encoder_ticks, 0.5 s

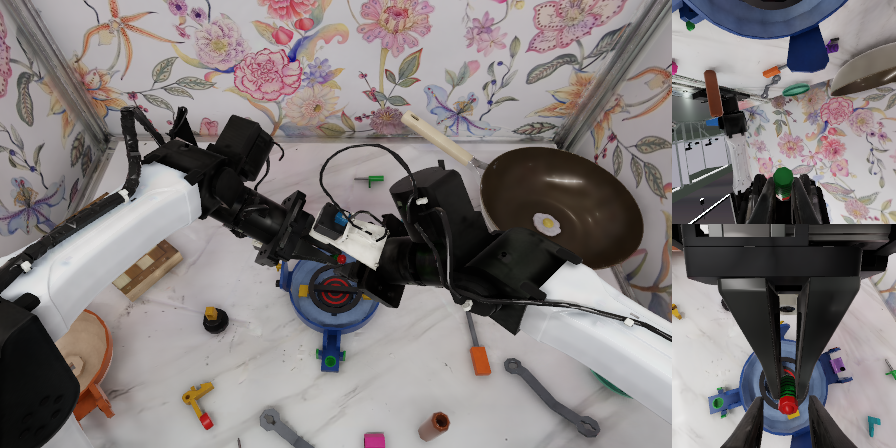R joints 39 82 69 -31 -14 -29, 289 -15 214, 39 62 -68, 91 -35 20, 34. L joints -25 106 92 -57 57 -97, 301 9 209, -19 -83 -52, 91 -35 22, 12. Camera 8 8 696, 58 -1 -81, 0 -100 1
2492,2986,2837,1695,1888,1718,34,1764,3257,3090,1400,2696,941,12

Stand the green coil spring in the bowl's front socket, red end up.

2494,2987,2843,1696,1889,1718,35,1764,3257,3090,1400,2696,941,0
